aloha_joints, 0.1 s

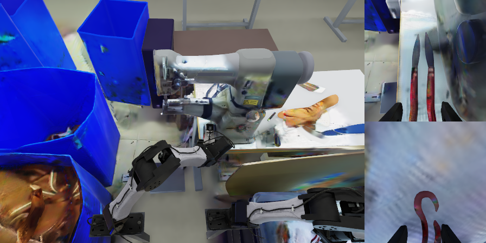R joints -102 124 74 -39 1 -46, -72 -593 -63, 0 0 -100, -83 -56 0, 38. L joints -61 128 83 -10 -39 -43, 347 -165 17, 77 -7 -64, -10 -100 -1, 44. Camera -121 -22 891, 56 -3 -83, -5 -100 0
[-1.060, 2.240, 1.453, -0.182, -0.684, -0.753, 0.48, -1.779, 2.156, 1.285, -0.686, 0.011, -0.808, 0.41]

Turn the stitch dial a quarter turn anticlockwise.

[-1.067, 2.223, 1.445, -0.197, -0.688, -0.761, 0.48, -1.775, 2.123, 1.296, -0.703, 0.011, -0.805, 0.42]
